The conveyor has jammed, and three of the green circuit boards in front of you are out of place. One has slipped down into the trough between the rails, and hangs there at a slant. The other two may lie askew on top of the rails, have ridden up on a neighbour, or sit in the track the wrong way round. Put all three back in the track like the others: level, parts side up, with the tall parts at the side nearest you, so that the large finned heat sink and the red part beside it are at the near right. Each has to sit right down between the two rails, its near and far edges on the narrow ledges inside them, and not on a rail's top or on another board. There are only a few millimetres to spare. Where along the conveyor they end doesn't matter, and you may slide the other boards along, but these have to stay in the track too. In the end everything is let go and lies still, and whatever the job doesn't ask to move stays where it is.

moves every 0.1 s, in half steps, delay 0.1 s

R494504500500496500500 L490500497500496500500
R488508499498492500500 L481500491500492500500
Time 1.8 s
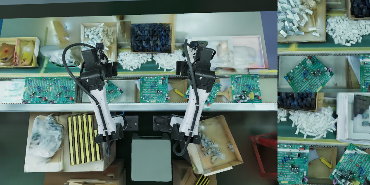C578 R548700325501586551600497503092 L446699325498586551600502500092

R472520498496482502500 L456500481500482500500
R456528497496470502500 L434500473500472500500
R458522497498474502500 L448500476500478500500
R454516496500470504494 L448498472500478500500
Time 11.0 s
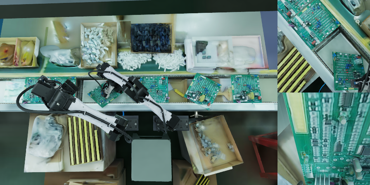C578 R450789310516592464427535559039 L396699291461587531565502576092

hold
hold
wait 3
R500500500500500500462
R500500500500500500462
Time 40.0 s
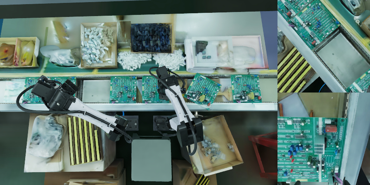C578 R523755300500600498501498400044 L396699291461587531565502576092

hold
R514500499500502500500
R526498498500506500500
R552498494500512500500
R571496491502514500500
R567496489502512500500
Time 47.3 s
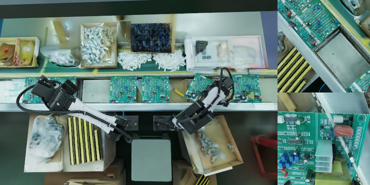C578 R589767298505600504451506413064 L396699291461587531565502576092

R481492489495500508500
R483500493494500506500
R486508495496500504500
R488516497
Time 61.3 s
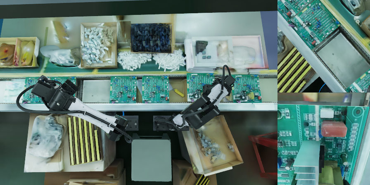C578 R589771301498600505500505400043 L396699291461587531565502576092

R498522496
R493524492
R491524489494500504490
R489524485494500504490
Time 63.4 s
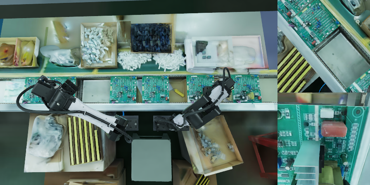C578 R590774299498600504501504400043 L396699291461587531565502576092

R493522483486502501530
R495520484488502501530
R497516486490502501524
R495514490492502501500
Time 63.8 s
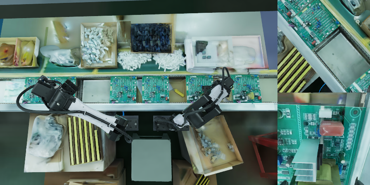C578 R590775299498600501502502400072 L396699291461587531565502576092

R494510494492502501500
R494508496494502502500
R496502494494504502500
R493502492494504502500
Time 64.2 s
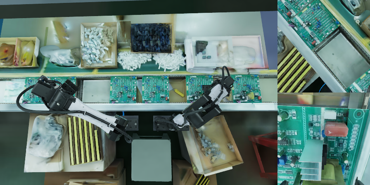C578 R590774300499600502502502400072 L396699291461587531565502576092

R493492492494504502500
R493482492494502502500
R496458494
R498436496
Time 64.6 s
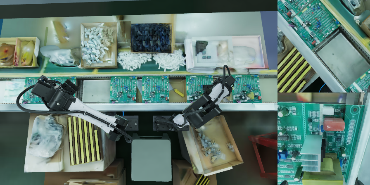C578 R589771299495600499502499400072 L396699291461587531565502576092

R502412500
R504398502502502494500
R504418502502502494500
R504442502500504494500
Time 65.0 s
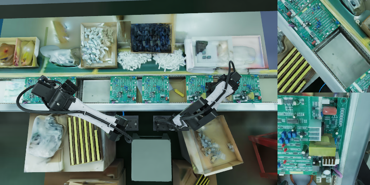C578 R589756300496600499502499400072 L396699291461587531565502576092

R500476496
R500494494
R497502492
R497502492
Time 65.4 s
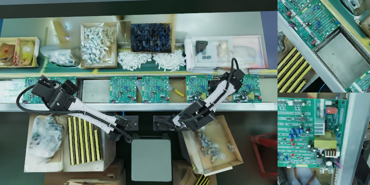C578 R590751300497600500501500400072 L396699291461587531565502576092

R497502492
R497502492
R497502492
R498502494
R498504494
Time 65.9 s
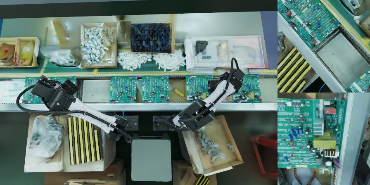C578 R590750300498600500500500400072 L396699291461587531565502576092

R498504494
R496504496
R496504496
R496504496
R496506496
R496504498
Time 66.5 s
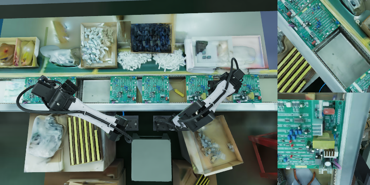C578 R590751300498600499500499400072 L396699291461587531565502576092

R498502498
hold
hold
hold
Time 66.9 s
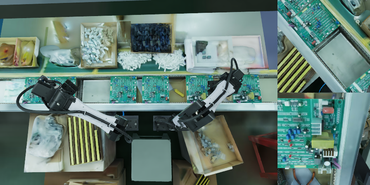C578 R590751300498600499500499400072 L396699291461587531565502576092

hold
hold
hold
hold
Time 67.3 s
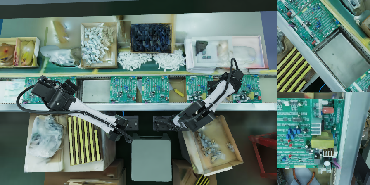C578 R589751300498600499500499400072 L396699291461587531565502576092

done
